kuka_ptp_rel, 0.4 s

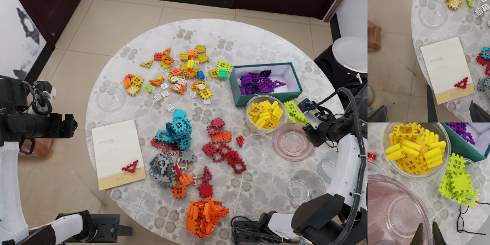R joints -33 86 80 -59 -20 -68, 324 -451 216, 52 7 -85, 56 -78 28, 8. L joints 11 77 98 -85 7 10, 272 346 314, 45 -2 -89, -1 -100 2, 92. Camera -17 -10 927, 44 -2 -90, 1 -100 2

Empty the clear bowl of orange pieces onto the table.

R: PTP_REL {A1 -7.47, A2 14.15, A3 12.47, A4 -9.47, A5 -4.43, A6 -1.93}
R: GRIP(0.0)
